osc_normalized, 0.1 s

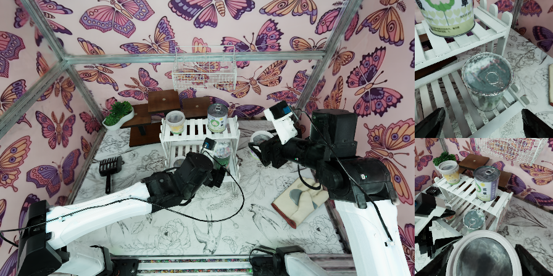R 269 -204 400, 70 51 -50, 59 -81 -1, 70. L 293 -66 253, 76 -43 -49, -49 -87 -1, 89. Camera -53 -51 802, 64 0 -77, -1 -100 -1

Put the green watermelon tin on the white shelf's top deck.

[0.000, 0.000, 0.000, 0.000, 0.000, 0.000, -0.40, 0.006, -0.012, -0.001, -0.001, -0.003, -0.006, -0.94]
